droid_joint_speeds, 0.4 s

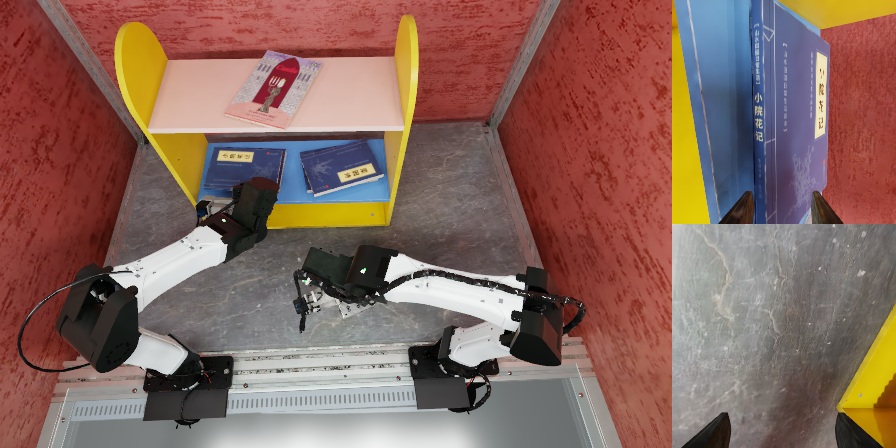R joints 68 79 66 -64 14 -43, 141 -63 154, 31 10 -95, 89 32 32, 62. L joints -37 87 56 -10 -44 -111, 387 159 186, 85 23 -47, 49 -6 87, 35. Camera -125 -50 919, 49 0 -87, -4 -100 -2

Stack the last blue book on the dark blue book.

[0.00, 0.00, 0.00, 0.00, 0.00, 0.00, 0.34, -0.10, -0.63, -0.21, -0.30, 0.10, 0.13, 0.41]
